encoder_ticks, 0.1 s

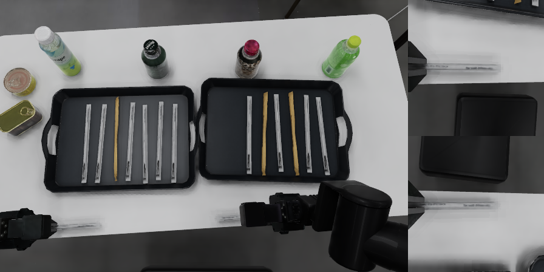R joints -62 -53 101 -112 -24 41 31, 325 -144 36, -3 31 -95, 100 7 -1, 7. L joints -20 80 -61 -100 11 9 -41, 293 389 36, 3 -31 -95, -100 -7 -1, 8. Camera 300 3 869, 26 1 -96, 0 -100 -1
1340,1444,3200,770,1770,2518,2399,7,1823,2959,1356,908,2168,2150,1576,8

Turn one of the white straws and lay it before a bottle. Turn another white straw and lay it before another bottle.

1348,1453,3204,789,1776,2508,2393,5,1826,2945,1352,925,2162,2145,1579,5
